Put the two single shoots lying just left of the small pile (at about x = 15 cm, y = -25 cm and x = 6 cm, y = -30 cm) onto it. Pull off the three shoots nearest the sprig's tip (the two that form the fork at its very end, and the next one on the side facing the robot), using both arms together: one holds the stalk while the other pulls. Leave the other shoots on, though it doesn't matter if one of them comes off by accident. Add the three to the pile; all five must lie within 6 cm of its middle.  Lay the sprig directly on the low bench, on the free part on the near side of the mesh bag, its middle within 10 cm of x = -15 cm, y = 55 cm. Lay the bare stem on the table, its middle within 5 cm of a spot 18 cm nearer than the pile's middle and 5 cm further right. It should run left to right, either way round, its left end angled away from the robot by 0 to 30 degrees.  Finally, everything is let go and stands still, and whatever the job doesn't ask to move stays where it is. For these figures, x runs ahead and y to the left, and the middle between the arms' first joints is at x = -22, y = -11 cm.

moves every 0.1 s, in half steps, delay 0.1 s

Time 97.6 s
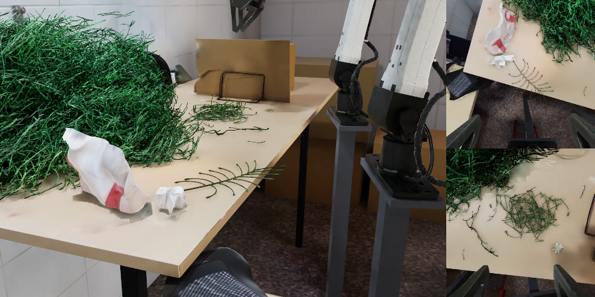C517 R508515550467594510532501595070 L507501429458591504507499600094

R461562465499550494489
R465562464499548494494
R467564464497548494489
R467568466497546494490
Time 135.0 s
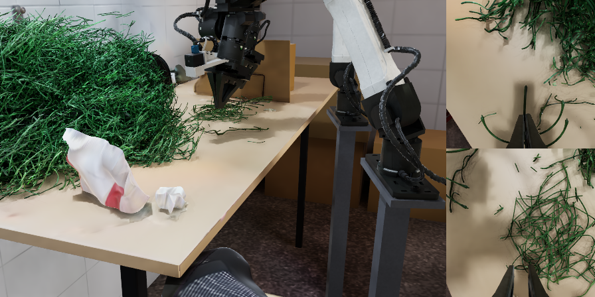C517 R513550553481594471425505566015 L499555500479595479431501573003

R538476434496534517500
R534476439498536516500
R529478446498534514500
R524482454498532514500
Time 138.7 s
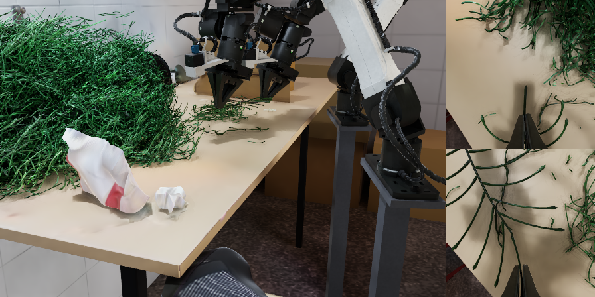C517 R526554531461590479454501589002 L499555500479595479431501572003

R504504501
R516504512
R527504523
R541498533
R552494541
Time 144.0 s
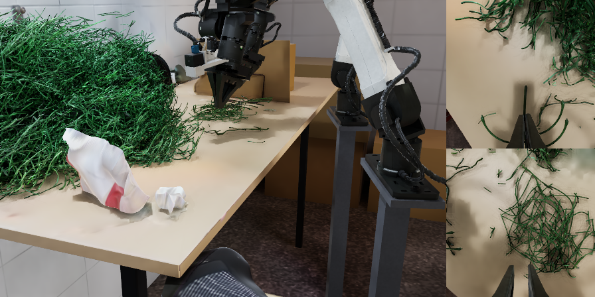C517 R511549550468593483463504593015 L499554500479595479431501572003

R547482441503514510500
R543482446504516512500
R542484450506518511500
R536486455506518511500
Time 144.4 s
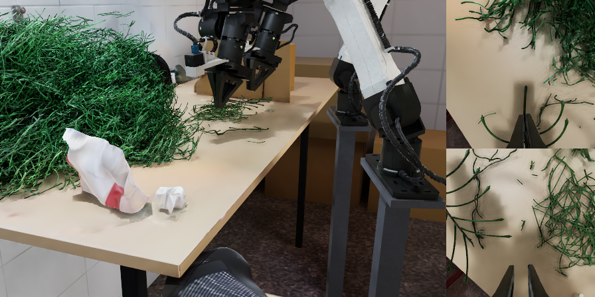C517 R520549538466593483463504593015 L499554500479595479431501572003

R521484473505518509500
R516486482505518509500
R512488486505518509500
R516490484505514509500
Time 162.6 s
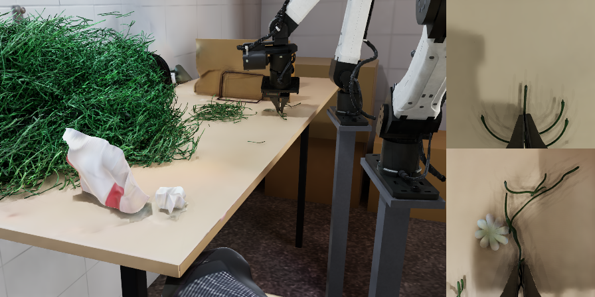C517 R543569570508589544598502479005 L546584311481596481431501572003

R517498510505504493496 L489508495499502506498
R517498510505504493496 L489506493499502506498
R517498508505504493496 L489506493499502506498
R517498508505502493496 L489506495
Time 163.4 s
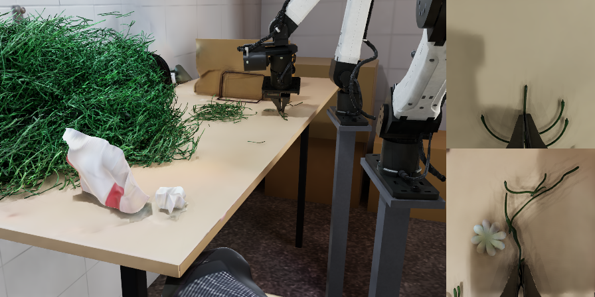C517 R544568571510588546597501477005 L545585310478596481431499573003

R504500499 L499496496
R502500498 L499498496
L499496496
L499498496
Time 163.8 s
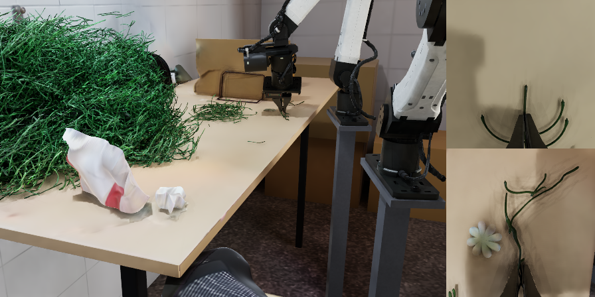C517 R545568571512588547597499477005 L545585310478596481431499573003

hold
hold
hold
hold
R498490498498498502524 L500490502500500500526
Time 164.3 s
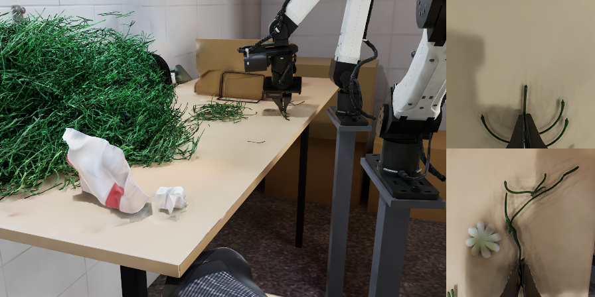C517 R545568571512588547597499477005 L545585310478596481431499573003

R497482496498500502524 L500482502500500500526
R495458491498500502517 L502458502500500500518
R488436485 L505436505
R481414478499498508500 L505414509
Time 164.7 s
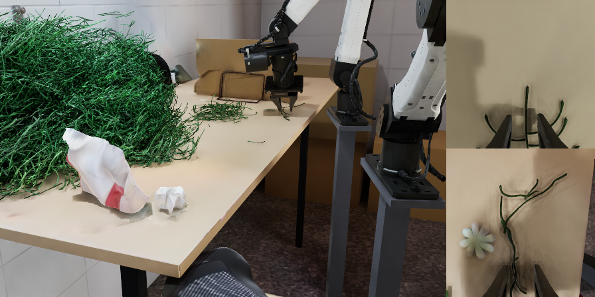C517 R546565571514587547597497476028 L545583308478595479431500573027

R487406476499498506500 L508396517
R497420478 L510390517
R504436483 L510390515
R509460489 L508412513
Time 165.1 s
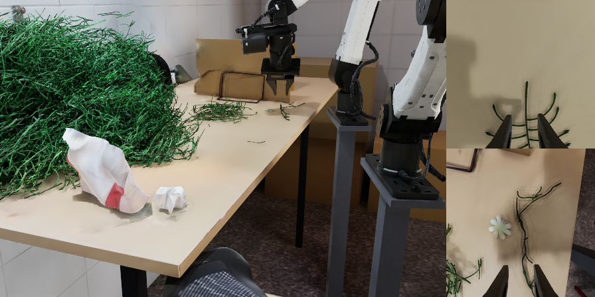C517 R543554568512587547597499478028 L545575308478596480431499573027

R505474491 L506436517
R499482492 L504452518
R493484493497500506500 L504454516
R489484493497500508500 L504454514
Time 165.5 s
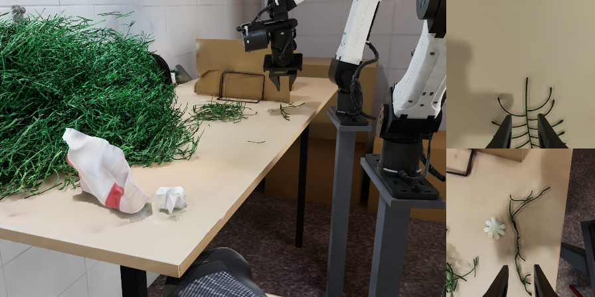C517 R545552568515587548597496477028 L545573309478596481431499573027

R487484492497500508500 L504454512
R489488493497500508500 L503456508
R495494495497500504500 L503466506
R499500496 L503484504
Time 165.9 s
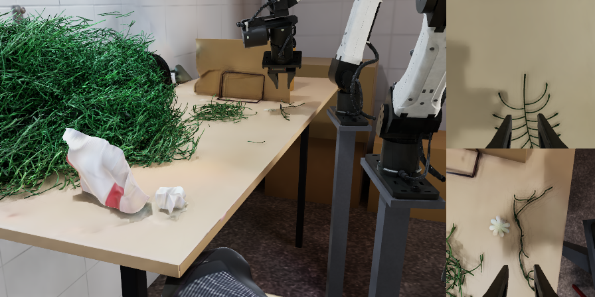C517 R544550568512587548597500477028 L546567310478595479431500573027

R499502496 L503502506
L501512504
L500512502
L500510502
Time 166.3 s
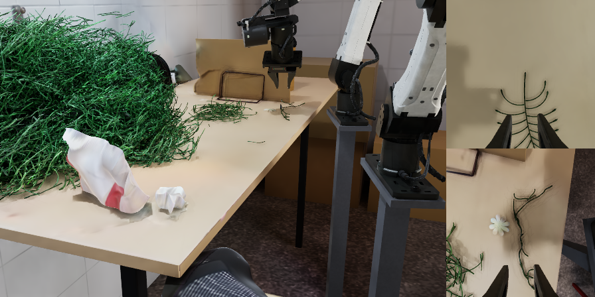C517 R544550567512588547597499477028 L546566310478595479431500573027

L500510502
L500510502
L500510502
L500510502
L500510502
L500510502
L500510502
L501510504
L501510504
L501510504
L500508502
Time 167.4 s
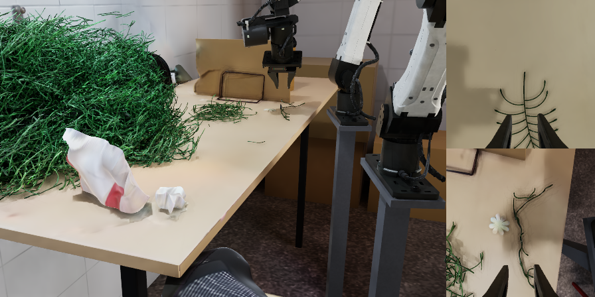C517 R544550567512588546597499477028 L546566310478595480431500573027

L500506502
L500506502
L500506502
L500506500
L500506500
L500506500
L500504500
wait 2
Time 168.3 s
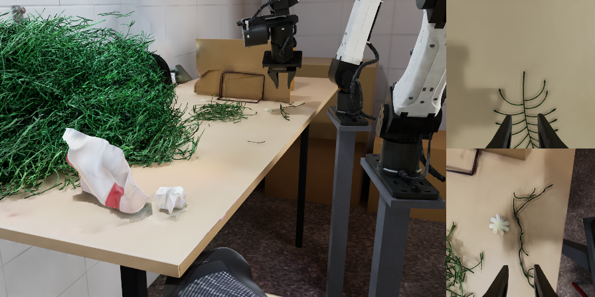C517 R544550567512588546597499477028 L546567311478596480431499573027

hold
hold
hold
hold
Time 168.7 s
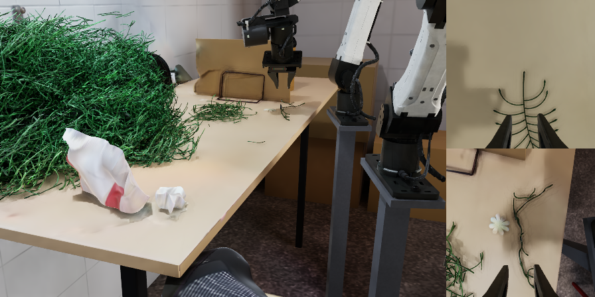C517 R544550567512588546597499477028 L546567311478596480431499573027

done
